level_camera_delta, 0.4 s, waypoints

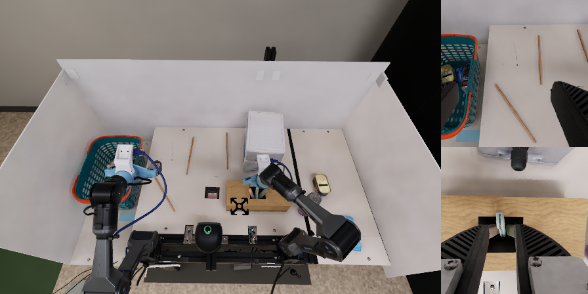R 172 888 418, 2 94 33, 100 -2 1, 26. L -285 712 413, 3 66 75, 100 0 -4, 93. Camera 1178, 0 83 56, 100 0 0

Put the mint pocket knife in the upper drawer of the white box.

R496561518478499502499
